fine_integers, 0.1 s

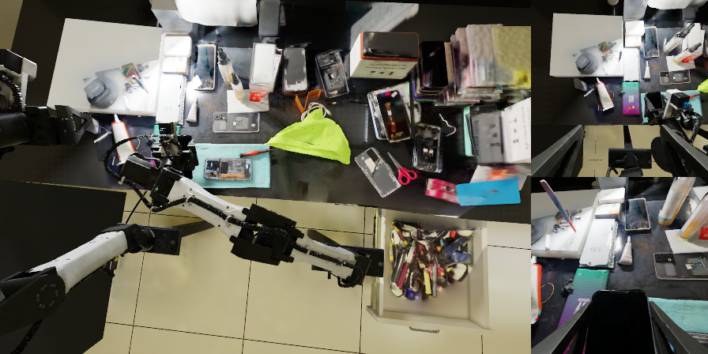R 299 218 84, 76 16 -63, 12 -99 -10, 70. L 272 357 324, 49 1 -87, 1 -100 0, 94. Camera 134 -83 759, 13 6 -99, 9 -99 -4
29859,21783,8388,-27138,-1003,-12701,6999,27193,35719,32398,-30359,-219,-7879,9400

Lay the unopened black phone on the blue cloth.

28946,20752,3853,-28448,-1425,-12725,2788,27194,35719,32407,-30358,-215,-7884,9400
